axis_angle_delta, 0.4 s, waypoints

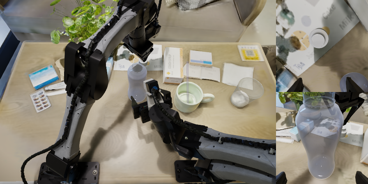R 236 -32 128, 88 35 -34, 37 -93 0, 92. L 428 -13 109, 12 -7 -99, -70 -71 -4, 60. Camera -81 3 723, 48 -1 -88, -2 -100 1

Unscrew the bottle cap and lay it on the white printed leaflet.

done
